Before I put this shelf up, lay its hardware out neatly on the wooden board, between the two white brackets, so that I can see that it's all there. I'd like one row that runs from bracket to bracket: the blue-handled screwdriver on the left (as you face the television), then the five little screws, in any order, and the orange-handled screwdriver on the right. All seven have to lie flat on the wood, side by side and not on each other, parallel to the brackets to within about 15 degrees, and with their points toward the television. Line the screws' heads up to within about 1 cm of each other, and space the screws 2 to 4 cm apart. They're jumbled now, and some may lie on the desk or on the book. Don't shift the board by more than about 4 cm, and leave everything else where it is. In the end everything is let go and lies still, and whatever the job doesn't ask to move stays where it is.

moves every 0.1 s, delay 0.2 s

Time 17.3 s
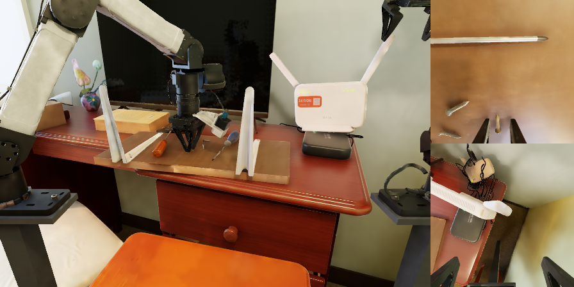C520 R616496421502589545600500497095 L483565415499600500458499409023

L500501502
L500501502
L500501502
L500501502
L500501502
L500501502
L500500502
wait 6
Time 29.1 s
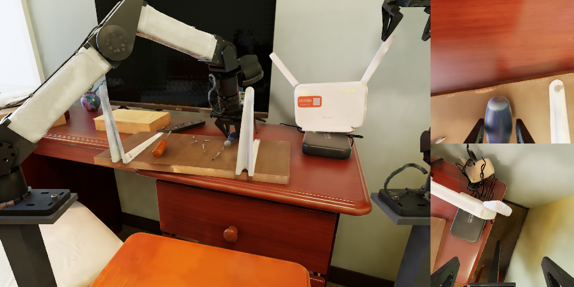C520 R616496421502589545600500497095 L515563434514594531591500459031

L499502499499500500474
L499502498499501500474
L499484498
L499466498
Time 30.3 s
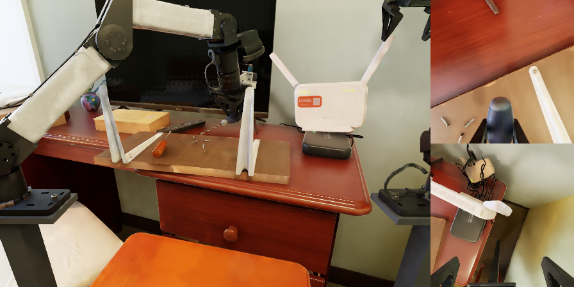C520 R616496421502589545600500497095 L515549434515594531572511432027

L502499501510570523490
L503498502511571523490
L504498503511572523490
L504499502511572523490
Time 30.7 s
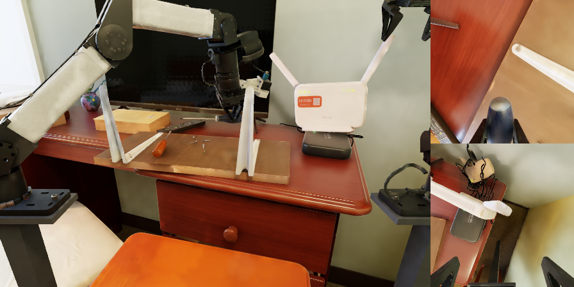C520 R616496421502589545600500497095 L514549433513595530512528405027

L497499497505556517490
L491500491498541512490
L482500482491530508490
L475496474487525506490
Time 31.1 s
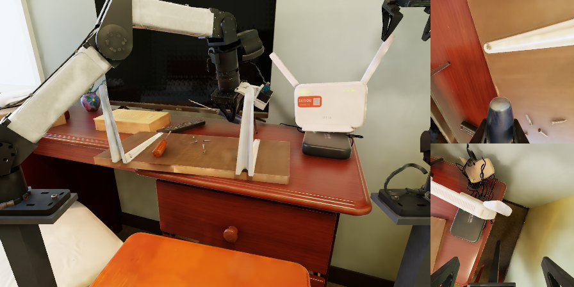C520 R616496421502589545600500497095 L514549433513595529450532420027

L469489470485522503490
L468483469485521500490
L477483474488516498490
L478487472487516498490
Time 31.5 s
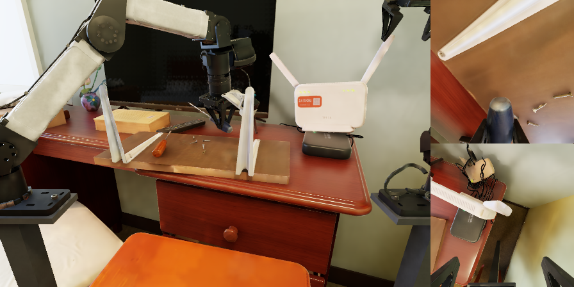C520 R616496421502589545600500497095 L505552426508598516429517431027

L476491470486517498490
L477494472487514498490
L475494471486515498490
L474494470486516497490
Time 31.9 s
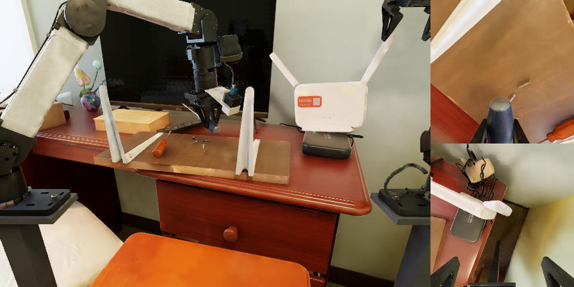C520 R616496421502589545600500497095 L496550418508600503420508441027

L478495473487514497490
L478501472486515496490
L480505473485515495490
L483506476486513495490
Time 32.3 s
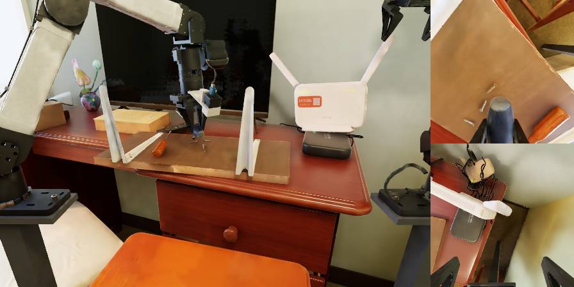C520 R616496421502589545600500497095 L488551411507599491412502452027

L491508483487513494490
L498508488488512493490
L499510489488512493490
L499510490489510494490
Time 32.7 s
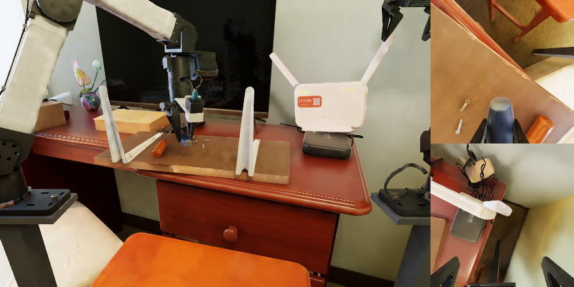C520 R616496421502589545600500497095 L481555405505598479407497463027

L500513491490507496490
L501514492491504498490
L501514493492503499490
L500514493493502499490
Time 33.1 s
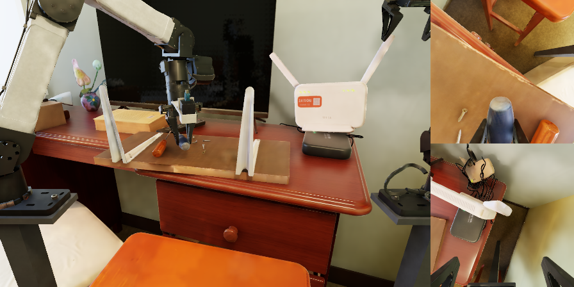C520 R616496421502589545600500497095 L481557404508596474404500471027

L500513494493501499490
L500513494493500499490
L501511495494500499490
L500509495494500500490
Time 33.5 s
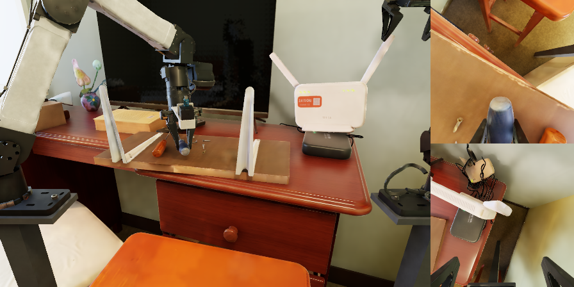C520 R616496421502589545600500497095 L480561404508596472404500474027

L500506494494500500490
L500505494494500500490
L500505494494500500490
L500504494493500500490
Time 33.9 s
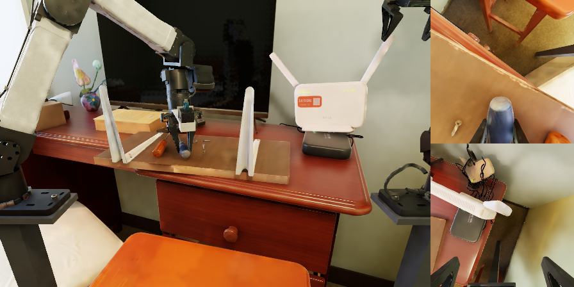C520 R616496421502589545600500497095 L481562404508596472403501474027

L499504495494500500490
L499501496496500500490
L499498497
L499498497
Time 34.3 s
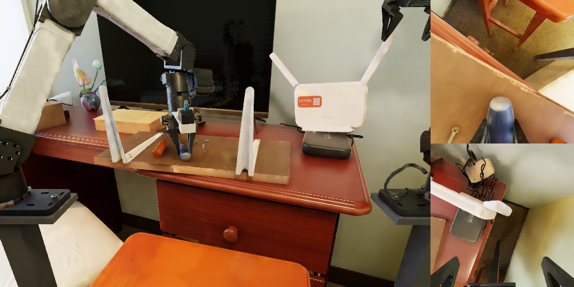C520 R616496421502589545600500497095 L481564403509595469403500474027

L499498498
hold
hold
hold
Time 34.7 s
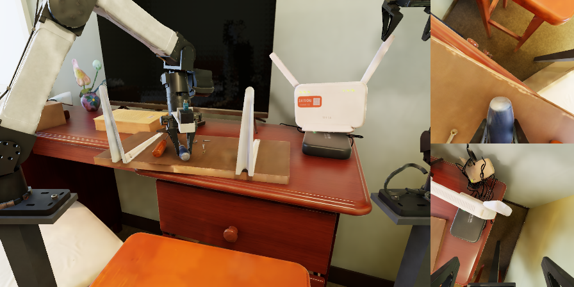C520 R616496421502589545600500497095 L480563403508594467403500474027

hold
hold
hold
hold
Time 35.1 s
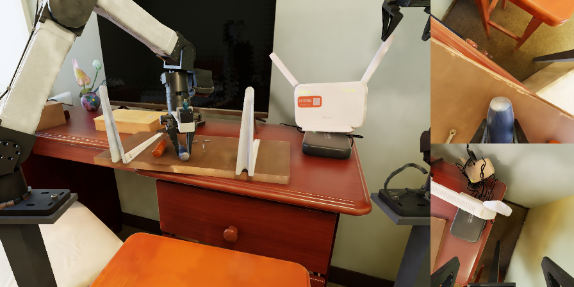C520 R616496421502589545600500497095 L480563402508594467403499474027

L501500501500500500515
L501500501500500500515
L501500500500499500513
L499501499
L499502499
hold
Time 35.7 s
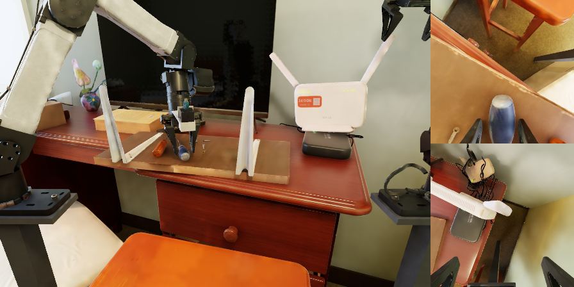C520 R616496421502589545600500497095 L481563403508594467403500474040

L499486499
L499471499
L500460500
L500453500502500500500
L506463511507500501484
L512472522511500503484
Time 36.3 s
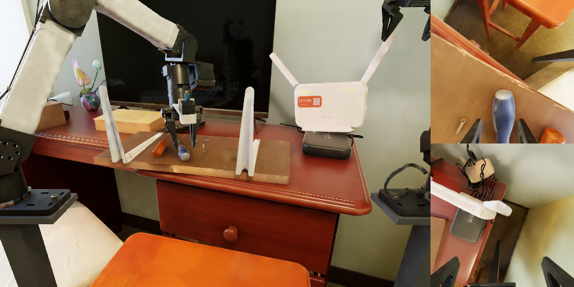C520 R616496421502589545600500497095 L481557403508594467403499474040

L512483527513500504491
L513502529513500507500
L510518530513500509500
L512521532514500509500
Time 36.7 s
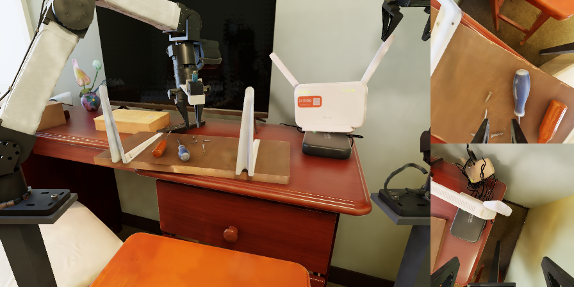C520 R616496421502589545600500497095 L487548410510596476403504474025

L509522528515500507500
L508520523516501505500
L506519519516501503500
L506520517514500503500
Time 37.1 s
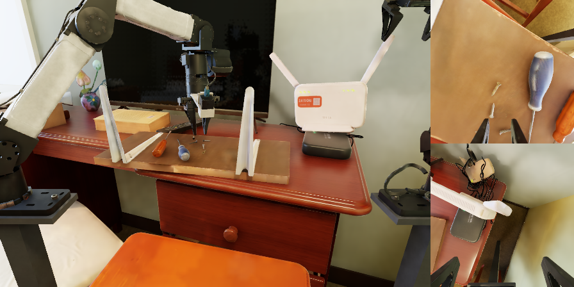C520 R616496421502589545600500497095 L490555417502599485403498475025

L504516515511499502500
L504513514509499501500
L502513511507499501500
L501515509506499501500
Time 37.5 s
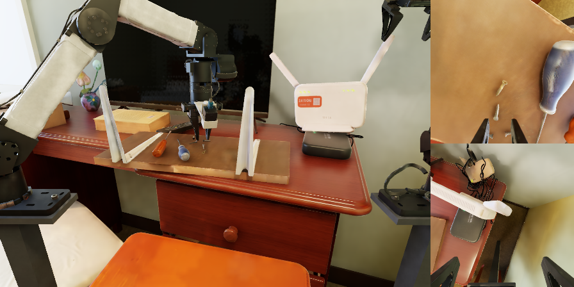C520 R616496421502589545600500497095 L492559419500600494403498476025

L501515507505499501500
L502515507505500501500
L502514507505500501500
L502512507505500500500
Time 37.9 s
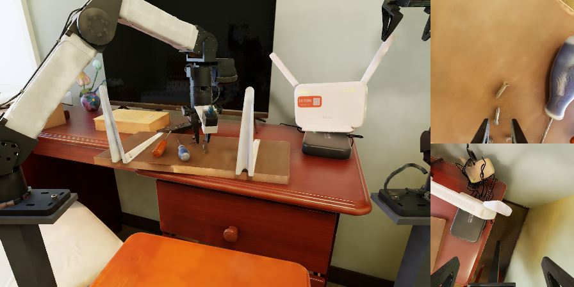C520 R616496421502589545600500497095 L491562420499600496403498476025

L501509506504500500500
L501507506504500500500
L502504506504500500500
L501504506504500501500
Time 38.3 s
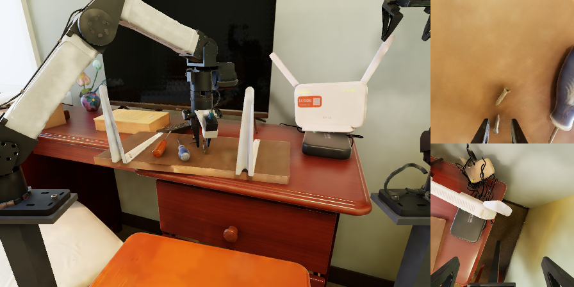C520 R616496421502589545600500497095 L492565420499600496403498476025

L501504505504499501500
L500504504503499501500
L500503503
L500502502
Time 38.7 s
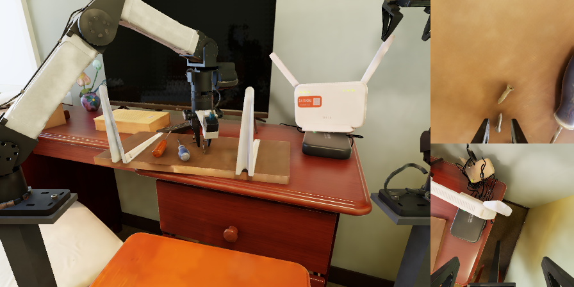C520 R616496421502589545600500497095 L492565421499600499403499476025

hold
hold
hold
hold
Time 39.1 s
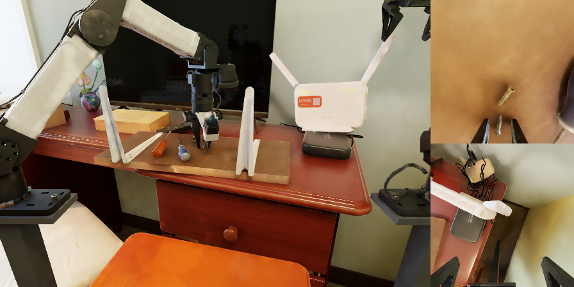C520 R616496421502589545600500497095 L492566422498600500403498475025

L501502500
L501506500
L501507500
L500508499
L500508499500500500475
L500508499500500500475
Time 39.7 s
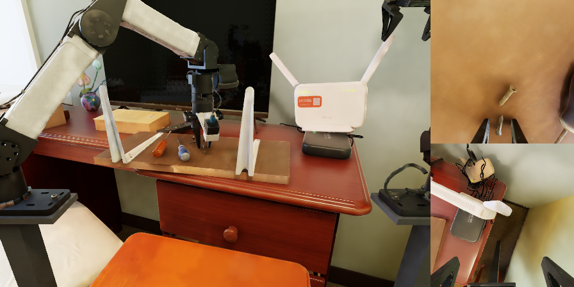C520 R616496421502589545600500497095 L492566422499600500403499475025

L497508498499500501492
L498508498
L498508498
L498508498
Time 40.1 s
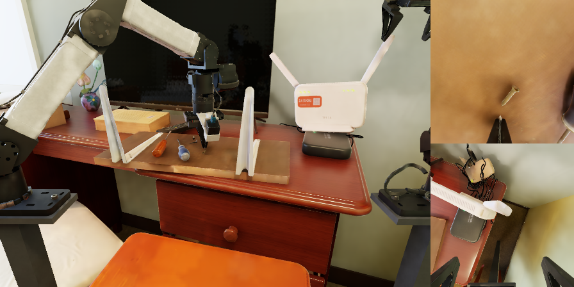C520 R616496421502589545600500497095 L493566422499600501403500475002

L498491498
L498474498
L498466498
L499459499
L497469498499478500499
L494479496498455501499
L494486495498437501499
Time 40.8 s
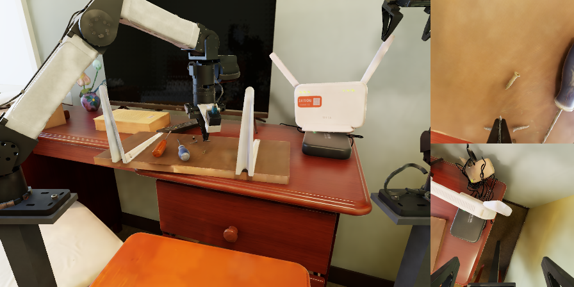C520 R616496421502589545600500497095 L494560423500600501404500473002

L496487497499427500499
L498487499500422499499
L499487500501420499499
L500487499501419499499
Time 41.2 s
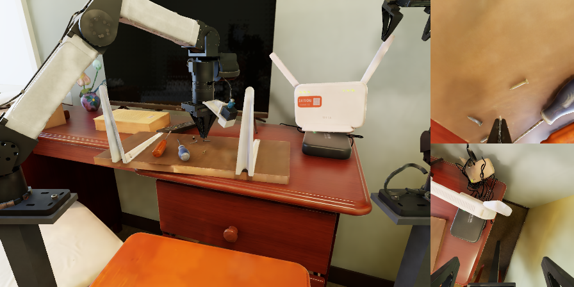C520 R616496421502589545600500497095 L492559422498600499432498427002

L500487499501418499499
L499487500501418499499
L500487500501418499499
L500487500501418498499
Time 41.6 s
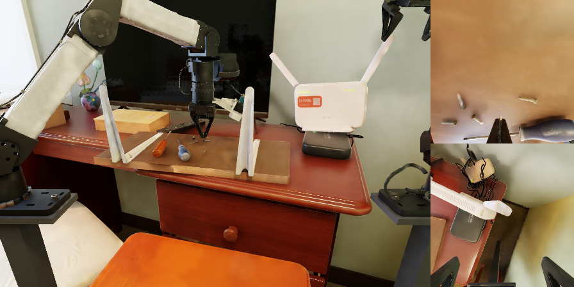C520 R616496421502589545600500497095 L492559422498600499503499400002

L500487500501417498499
L508486492501434498499
L515485483501450498499
L520490477501464498499
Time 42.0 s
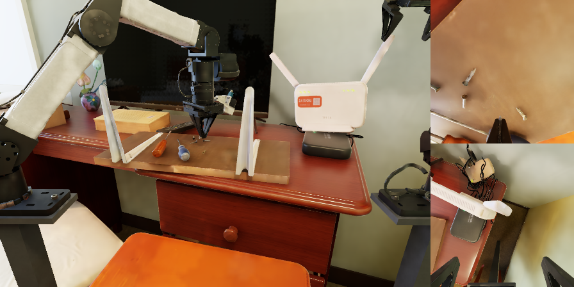C520 R616496421502589545600500497095 L492559422498600499572501430002

L522495476501473498499
L519499482501478498499
L515501489502481498499
L510506496502486498499
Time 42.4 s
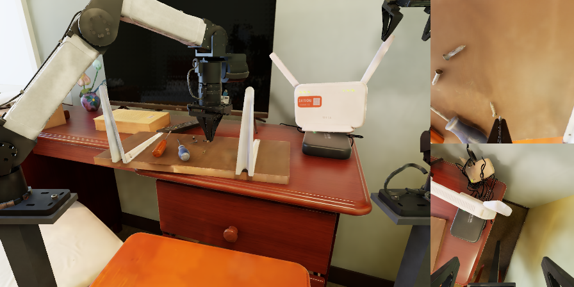C520 R616496421502589545600500497095 L498559414498600499591501459002

L506508500501490498499
L502509502501494499499
L502508503501496499499
L503507503501497499499
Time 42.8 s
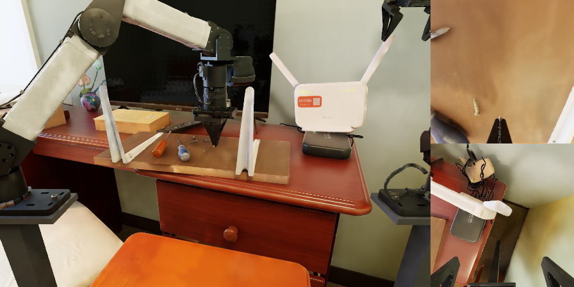C520 R616496421502589545600500497095 L500561411499600499596501471002

L503507503501497499499
L502507502
L501505502
L501502503
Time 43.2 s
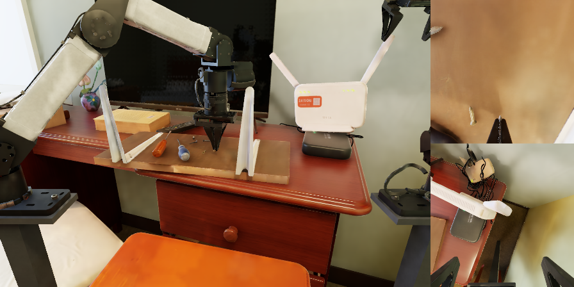C520 R616496421502589545600500497095 L501564411499600499596500474002

L501499503
L501498503
L500498502
L500498502
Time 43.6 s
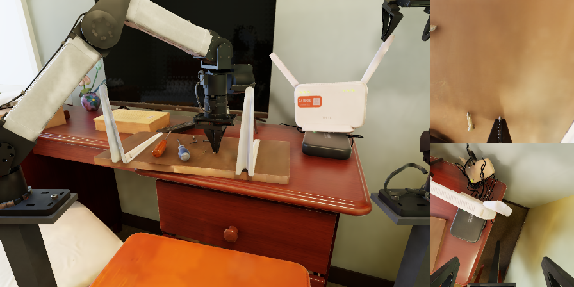C520 R616496421502589545600500497095 L501565411500600499597500475002

L500498502
L500498501
L500498501
L500498501
L500498501
L500498501
L501498501
L501498500
L501498501
L500498501
L500498501500500500514
L501498500500500500514
L501498500500500499510
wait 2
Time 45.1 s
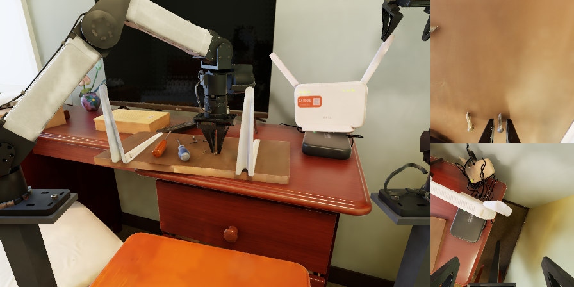C520 R616496421502589545600500497095 L501565411500600499597500475015

hold
L501482500
L501466500
L492458501500498500500
L480458501500495500500
L462469500499494502535
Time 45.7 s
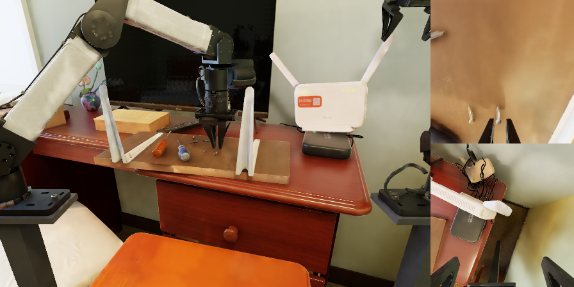C520 R616496421502589545600500497095 L502561412501600500597499475015

L452475504499492502535
L449481505499492502519
L451487506499493501500
L453491506500494501500
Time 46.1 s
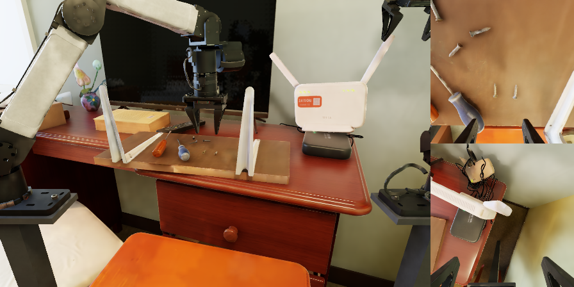C520 R616496421502589545600500497095 L493552413501600500598499480049

L455493506501495499500
L470494506501497498500
L471500507502498498500
L470506508502498498500
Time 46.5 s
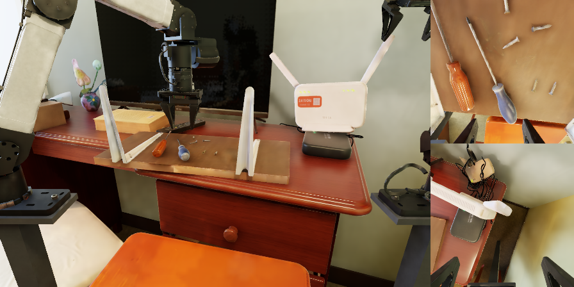C520 R616496421502589545600500497095 L477549414498600498599501490049

L462512506501497499500
L473507507502498498500
L486512507503499497500
L495517505503500497500
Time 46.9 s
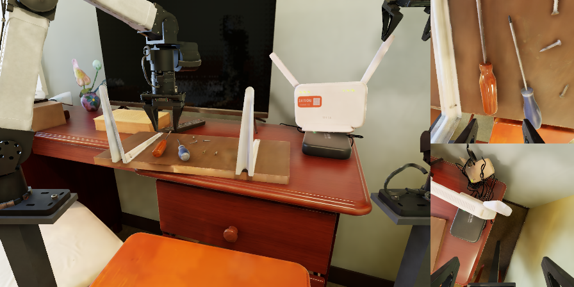C520 R616496421502589545600500497095 L466552415498600497600502495049

L495522504
L496520504502500498500
L498514506502500498500
L499513505
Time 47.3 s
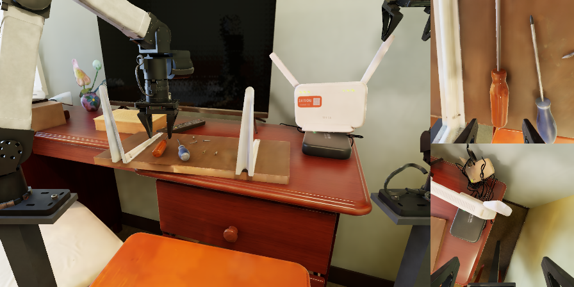C520 R616496421502589545600500497095 L463557416499600498600501497049

L499513503
L498515501
L497515500
L497516501
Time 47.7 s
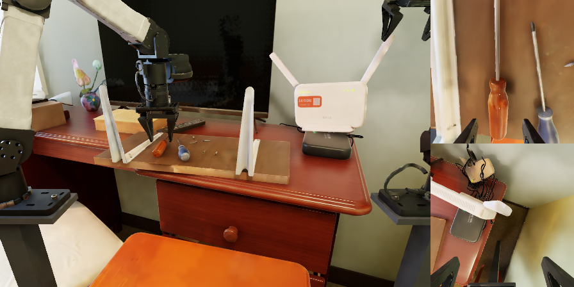C520 R616496421502589545600500497095 L463559417501600500600499497049

L497517501
L497517500
L496514500
L496511499
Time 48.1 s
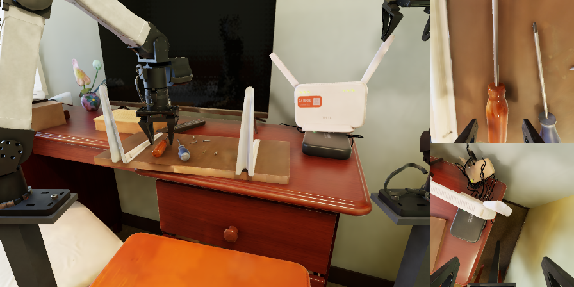C520 R616496421502589545600500497095 L464562417501600501600499497049

L496509499
L496509499
L495509499
L495509498
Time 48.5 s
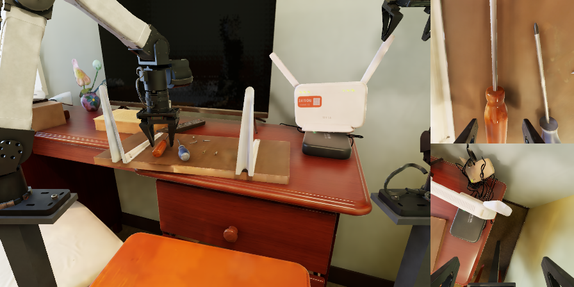C520 R616496421502589545600500497095 L464563417502600501600499497049

L496508498
L498504499
hold
hold
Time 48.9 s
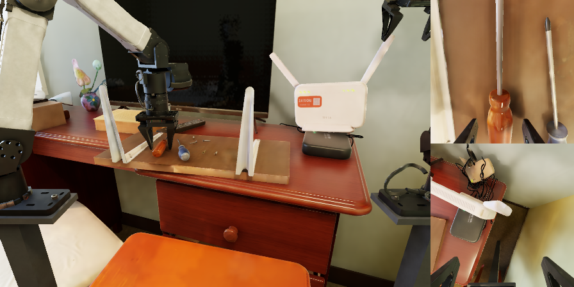C520 R616496421502589545600500497095 L463565417500600500600500497049

hold
L500500500500499500460
L500500500500499500460
L500500500500499500470
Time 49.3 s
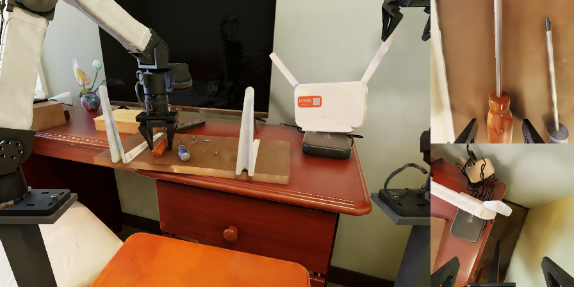C520 R616496421502589545600500497095 L463565417500600500600500496040

L500500500500499500479
L500500500500500500479
L500500500500500500479
L500484500
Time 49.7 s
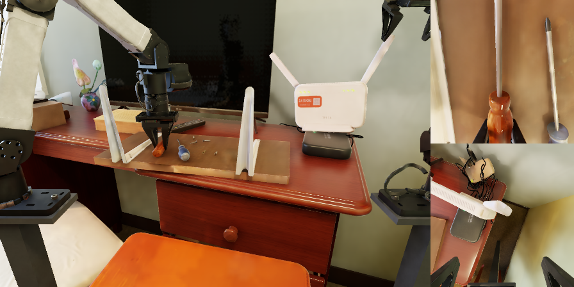C520 R616496421502589545600500497095 L463565417500600500600500496023

L500468500
L508459497500502500490
L518454495501504499490
L528460488501505499490
L535467481500505500490
L537475478499505501490
